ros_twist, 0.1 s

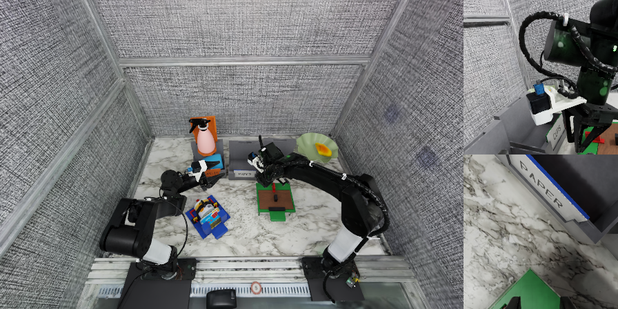R 338 -68 124, 36 27 -89, 68 -73 5, 26. L 297 111 256, 35 -92 15, -89 -38 -25, 50. Camera -156 56 856, 66 1 -75, -1 -100 -2

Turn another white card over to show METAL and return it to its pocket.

right_twist: {linear: {x: 0.086, y: 0.055, z: -0.010}, angular: {x: -0.03, y: 0.04, z: 0.68}}
right_gripper: {position: 0.025}
left_twist: {linear: {x: 0.000, y: 0.000, z: 0.000}, angular: {x: 0.00, y: 0.00, z: 0.00}}
left_gripper: {position: 0.050}
